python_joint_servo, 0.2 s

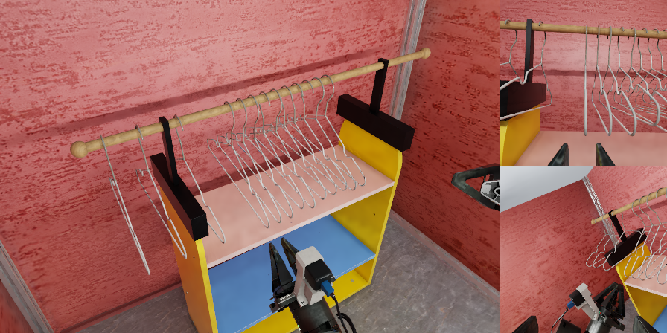R joints 27 69 113 -32 -28 34, 212 -103 629, 56 81 18, 77 -43 -46, 70. L joints -41 79 60 53 -35 18, 363 117 482, 89 -2 46, -4 -100 5, 21. Camera -2 351 952, 73 -37 -57, -47 -88 -3
right.servo_j([0.471, 1.209, 1.976, -0.555, -0.487, 0.601])
right.gripper.move(0.070)
left.servo_j([-0.713, 1.372, 1.055, 0.917, -0.602, 0.313])
left.gripper.move(0.021)

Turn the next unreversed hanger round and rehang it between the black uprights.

left.servo_j([-0.715, 1.381, 1.063, 0.911, -0.605, 0.319])
